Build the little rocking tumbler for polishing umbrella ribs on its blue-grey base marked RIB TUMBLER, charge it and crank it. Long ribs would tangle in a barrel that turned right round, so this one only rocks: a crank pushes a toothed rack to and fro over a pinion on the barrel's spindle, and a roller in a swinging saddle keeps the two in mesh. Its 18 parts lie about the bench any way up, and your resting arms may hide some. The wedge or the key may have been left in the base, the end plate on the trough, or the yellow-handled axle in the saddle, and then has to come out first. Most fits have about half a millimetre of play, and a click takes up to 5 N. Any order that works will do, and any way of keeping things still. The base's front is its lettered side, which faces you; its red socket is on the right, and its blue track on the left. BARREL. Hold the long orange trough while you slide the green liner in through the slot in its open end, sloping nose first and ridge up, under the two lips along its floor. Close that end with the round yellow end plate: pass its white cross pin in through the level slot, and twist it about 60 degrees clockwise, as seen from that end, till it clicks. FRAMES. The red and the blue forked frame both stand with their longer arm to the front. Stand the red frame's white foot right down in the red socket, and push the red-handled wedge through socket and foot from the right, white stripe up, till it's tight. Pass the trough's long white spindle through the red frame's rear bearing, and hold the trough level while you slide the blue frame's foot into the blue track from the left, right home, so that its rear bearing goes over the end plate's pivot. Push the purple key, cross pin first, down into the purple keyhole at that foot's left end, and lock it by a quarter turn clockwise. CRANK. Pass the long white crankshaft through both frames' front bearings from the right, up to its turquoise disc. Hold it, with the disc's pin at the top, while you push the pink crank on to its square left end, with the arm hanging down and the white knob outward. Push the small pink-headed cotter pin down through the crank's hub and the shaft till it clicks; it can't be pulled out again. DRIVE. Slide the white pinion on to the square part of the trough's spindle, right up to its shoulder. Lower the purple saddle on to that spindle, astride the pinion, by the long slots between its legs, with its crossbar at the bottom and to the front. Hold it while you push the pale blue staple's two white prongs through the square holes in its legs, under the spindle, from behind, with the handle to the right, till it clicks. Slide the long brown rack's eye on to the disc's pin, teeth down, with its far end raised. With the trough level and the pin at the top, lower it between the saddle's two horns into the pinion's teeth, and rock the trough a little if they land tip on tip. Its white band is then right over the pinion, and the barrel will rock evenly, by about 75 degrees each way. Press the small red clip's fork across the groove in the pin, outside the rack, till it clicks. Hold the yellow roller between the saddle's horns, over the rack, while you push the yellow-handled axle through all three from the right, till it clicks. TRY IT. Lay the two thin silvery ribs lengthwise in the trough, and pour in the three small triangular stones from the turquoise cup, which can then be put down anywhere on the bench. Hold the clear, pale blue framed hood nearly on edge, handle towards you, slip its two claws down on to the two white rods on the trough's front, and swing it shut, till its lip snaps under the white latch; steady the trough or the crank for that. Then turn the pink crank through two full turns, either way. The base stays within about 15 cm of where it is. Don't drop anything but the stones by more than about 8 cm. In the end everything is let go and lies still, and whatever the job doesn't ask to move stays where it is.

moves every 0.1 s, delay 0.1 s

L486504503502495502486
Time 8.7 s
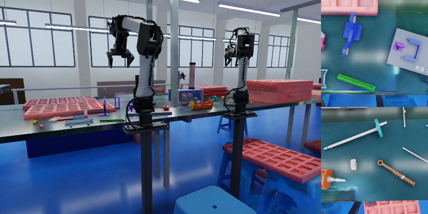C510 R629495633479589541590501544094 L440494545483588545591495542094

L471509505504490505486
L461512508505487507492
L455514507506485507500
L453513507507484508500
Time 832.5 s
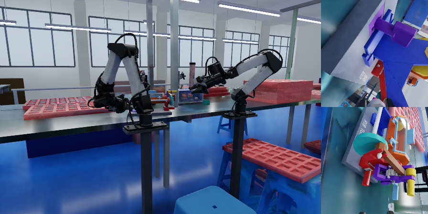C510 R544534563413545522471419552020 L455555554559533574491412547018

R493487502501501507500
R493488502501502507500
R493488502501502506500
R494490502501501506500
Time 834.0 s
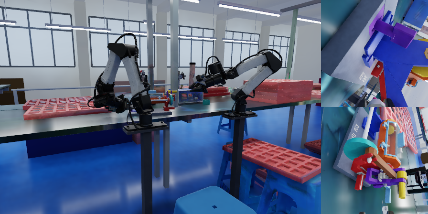C510 R542530564411540523476417551020 L455555555559533574490412547018

L497492520
L496488523
L496481522501501502500
L496476520501501502500
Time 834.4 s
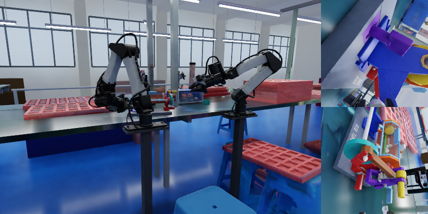C510 R542530564411540523476417551020 L455554559559532574487414549018

L497472514
L499469509501501502500
L501468502
L503467497
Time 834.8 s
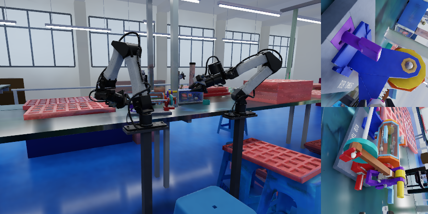C510 R542530564411540523476417551020 L453548563559533574491412546018

L506470489499501499500
L507473484
L508478480
L507482476498502500500
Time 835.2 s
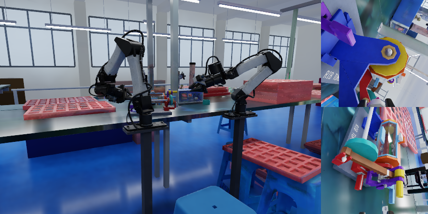C510 R542530564411540523476417551020 L454540561559532574491411545018

L508487473
L508492472498502501500
L507498472498502502500
L507503472498502503500
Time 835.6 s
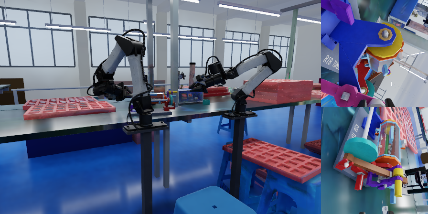C510 R542530564411540523476417551020 L454537554559531574490411545018

L508510473499502503500
L507516475498502503500
L505521479498502503500
L504525482497502503500
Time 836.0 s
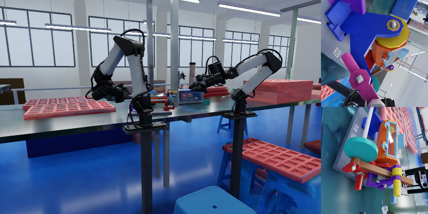C510 R542530564411540523476417551020 L455539549558530576491410543018

L502530488497502502500
L501534493496502501500
L499535500497502502500
L497534506499502503500
